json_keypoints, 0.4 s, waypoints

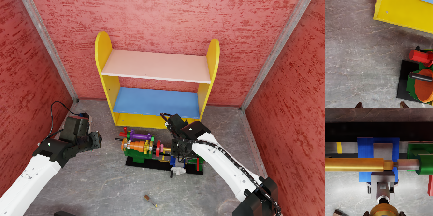R 283 -124 195, 22 -2 -98, -7 -100 0, 30. L 313 250 229, 63 -6 -78, 15 -97 20, 36. Camera -60 -33 882, 66 0 -75, 4 -100 3
{"right": {"points": [256.7, -122.4, 312.3, 284.5, -99.5, 195.1, 281.1, -148.9, 195.2]}, "left": {"points": [237.5, 257.0, 322.8, 316.9, 222.4, 235.1, 308.3, 276.7, 223.8]}}

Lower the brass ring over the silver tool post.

{"right": {"points": [258.0, -122.4, 296.1, 284.3, -114.6, 178.9, 282.9, -134.5, 178.9]}}
